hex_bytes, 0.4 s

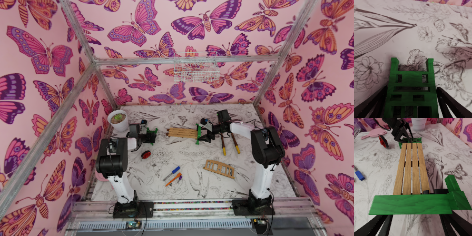R 136 801 530, -82 56 10, 14 3 99, 80. L -205 861 561, 28 69 66, 96 -17 -23, 91. Camera 887, -1 77 64, 100 2 0

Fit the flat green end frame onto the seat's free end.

8008008008008008009388097F9806800800800935
